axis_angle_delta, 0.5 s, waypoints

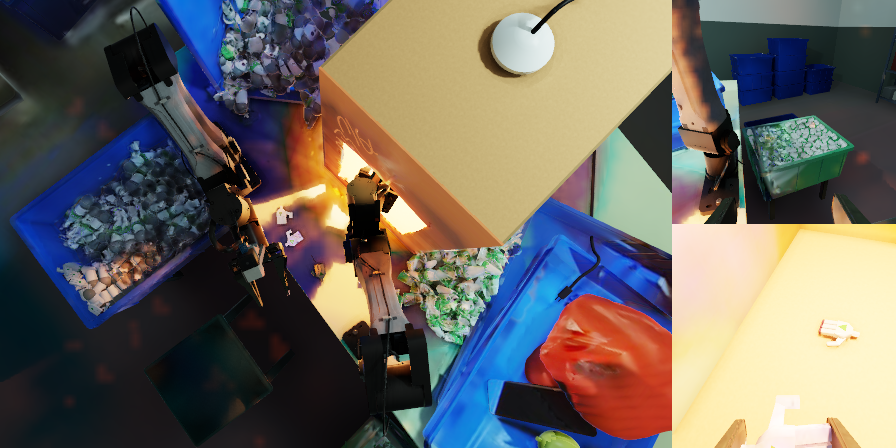R 273 51 94, 68 46 -57, 51 -85 -7, 46. L -68 -33 226, -24 -97 0, -97 24 4, 54. Camera 79 -42 974, 4 6 -100, 80 -60 0

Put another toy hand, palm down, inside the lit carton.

right position: 8.6 4.9 -3.1; rotation: -0.92 -0.26 0.28 6.0; gripper: 4.1
left position: -7.0 -0.1 -1.9; rotation: 0.69 -0.36 -0.63 14.6; gripper: 5.5
